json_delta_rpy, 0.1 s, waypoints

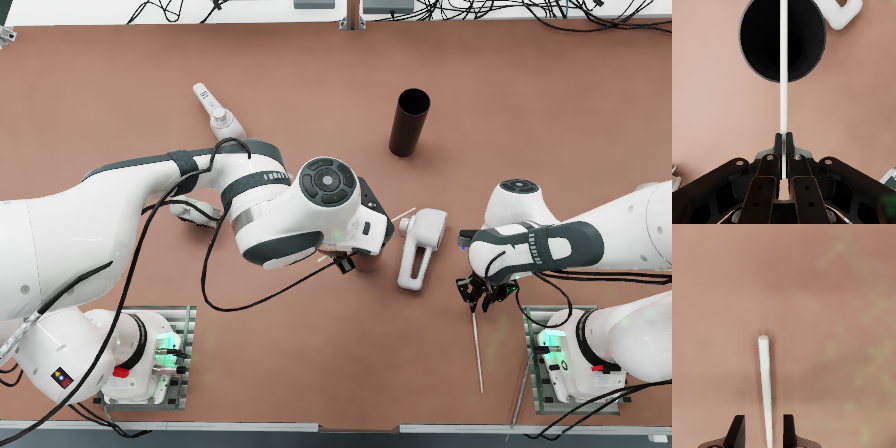R 73 -294 49, -53 0 -85, -1 -100 0, 26. L 164 54 246, 1 0 -100, -88 -48 0, 5. Camera -41 36 1041, 32 1 -95, -1 -100 -2

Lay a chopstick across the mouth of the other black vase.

{"right": {"position": {"x": 0.6, "y": 0.4, "z": -5.5}, "rotation": {"roll": 0.3, "pitch": 0.1, "yaw": 0.3}}, "left": {"position": {"x": 1.1, "y": -3.7, "z": -4.2}, "rotation": {"roll": 0.3, "pitch": 0.3, "yaw": -0.1}, "grip": 0.00}}
